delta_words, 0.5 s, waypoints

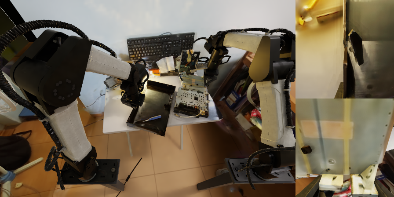R 344 476 557, 0 100 0, 29 0 96, 69. L -71 507 379, 3 100 9, 95 0 -30, 3. Camera 529, -1 76 65, 100 1 0

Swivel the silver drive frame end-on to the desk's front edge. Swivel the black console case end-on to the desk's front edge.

R left 18 up 7 away 14 tipnear 1 ccw 16 close 6 L right 39 up 4 away 15 tipaway 2 ccw 17 close 3
